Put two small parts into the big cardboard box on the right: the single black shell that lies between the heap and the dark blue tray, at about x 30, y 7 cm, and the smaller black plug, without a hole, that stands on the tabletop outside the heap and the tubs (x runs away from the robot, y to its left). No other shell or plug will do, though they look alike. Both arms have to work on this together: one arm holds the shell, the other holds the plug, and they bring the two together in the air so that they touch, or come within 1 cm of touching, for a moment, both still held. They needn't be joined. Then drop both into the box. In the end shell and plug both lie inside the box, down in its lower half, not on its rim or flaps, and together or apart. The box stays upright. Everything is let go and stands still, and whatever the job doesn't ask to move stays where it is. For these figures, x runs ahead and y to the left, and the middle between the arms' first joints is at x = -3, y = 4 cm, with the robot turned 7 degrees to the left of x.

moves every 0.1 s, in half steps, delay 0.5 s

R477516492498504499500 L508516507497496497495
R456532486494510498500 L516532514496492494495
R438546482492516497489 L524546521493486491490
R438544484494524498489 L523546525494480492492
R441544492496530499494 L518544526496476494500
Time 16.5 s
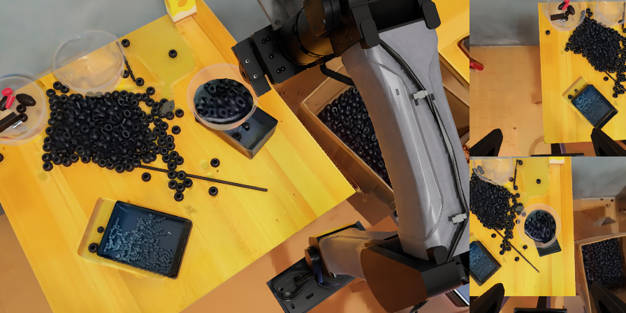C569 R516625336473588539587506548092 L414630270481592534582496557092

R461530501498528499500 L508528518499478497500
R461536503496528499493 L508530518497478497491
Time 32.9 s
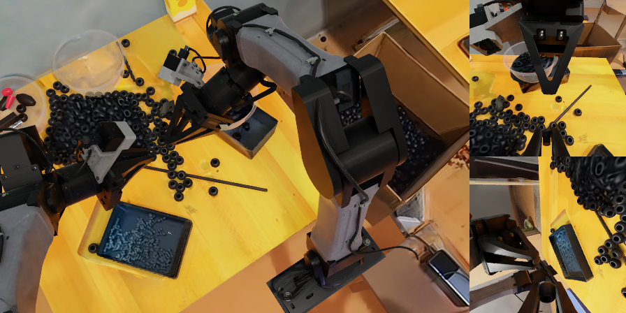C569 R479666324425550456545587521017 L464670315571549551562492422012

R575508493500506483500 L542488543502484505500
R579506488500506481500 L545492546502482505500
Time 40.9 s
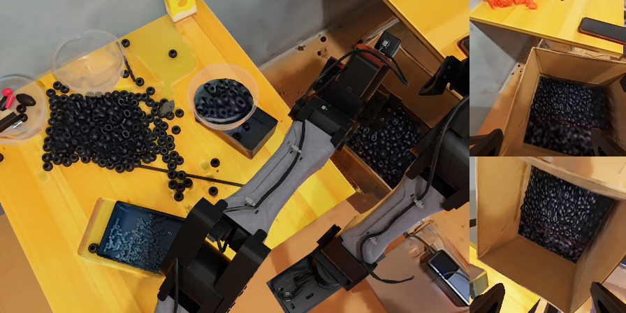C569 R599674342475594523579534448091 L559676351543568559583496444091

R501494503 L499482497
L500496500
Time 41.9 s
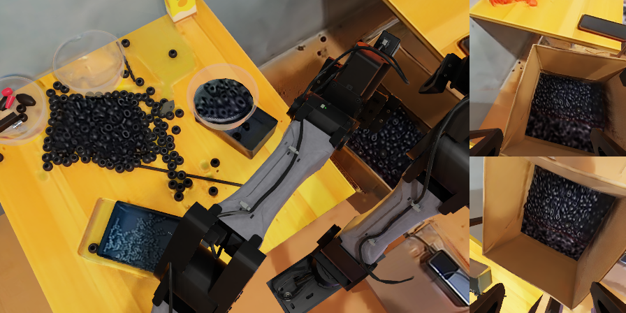C569 R598671341475594524579534449091 L557673349542570558583496444091

L501506503
L501504503
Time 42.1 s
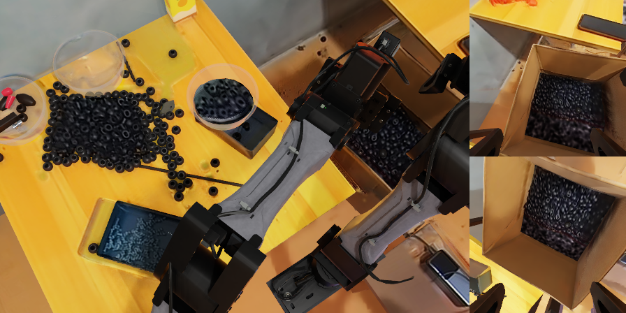C569 R598671341475594524579534449091 L557673349542570558583496444091

L501504503
L501504503
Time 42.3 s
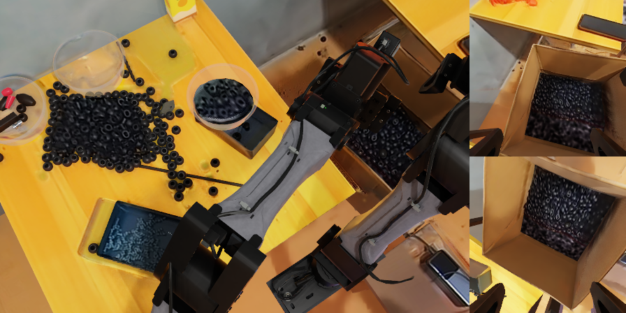C569 R598671341475594524579534449091 L557673349542570558583496444091

L501504503
L501504503
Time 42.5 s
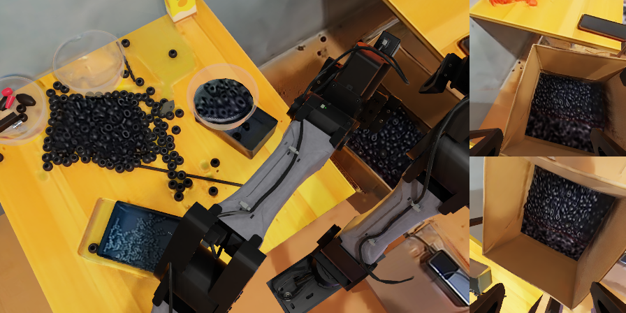C569 R598671341475594524579534449091 L557673349542570558583496444091

L502504501
L501504503
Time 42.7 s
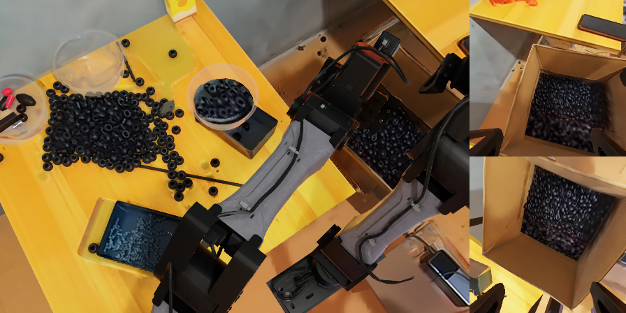C569 R598671341475594524579534449091 L557673349542570558583496444091

L501504503
L501504503
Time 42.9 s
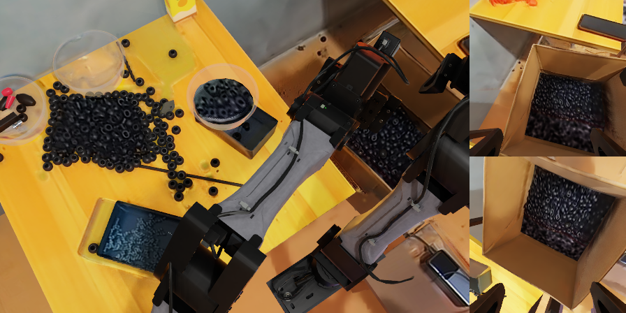C569 R598671341475594524579534449091 L557673349542570558583496444091

hold
hold
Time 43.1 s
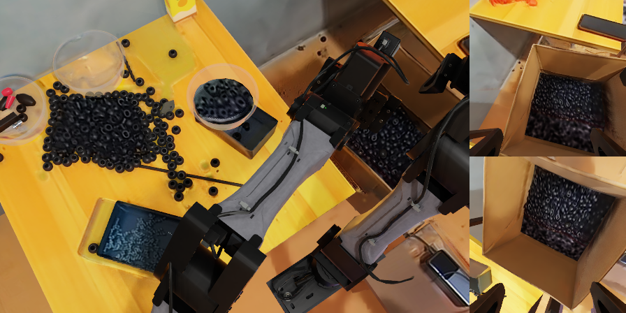C569 R598671341475594524579534449091 L557673349542570558583496444091

done
